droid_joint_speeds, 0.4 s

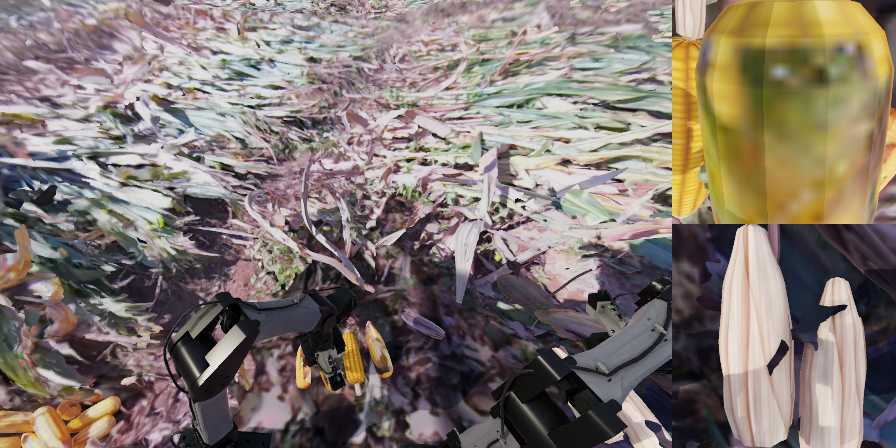R joints -61 90 97 -84 5 -63, 142 -529 407, 3 -23 -97, 2 -97 23, 68. L joints -43 102 61 -47 4 110, 216 38 188, -3 -6 -100, -45 89 -4, 50. Camera -113 -19 1023, 70 5 -71, 6 -100 -1

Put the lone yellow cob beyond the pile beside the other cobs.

[0.00, 0.00, 0.00, 0.00, 0.00, 0.00, 0.27, -0.08, 0.34, 0.00, 0.21, 0.00, 0.10, 0.57]
